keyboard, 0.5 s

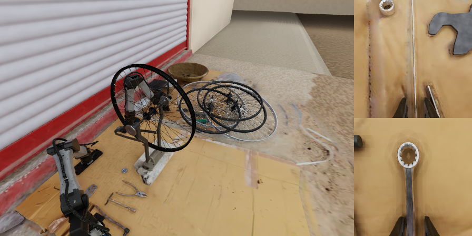R -349 873 246, 26 95 -15, -47 -2 -88, 26. L -91 887 1276, 49 76 42, 64 0 -76, 21. Camera 887, 0 61 79, 100 0 0

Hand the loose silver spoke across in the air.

L> r7 s1 x6
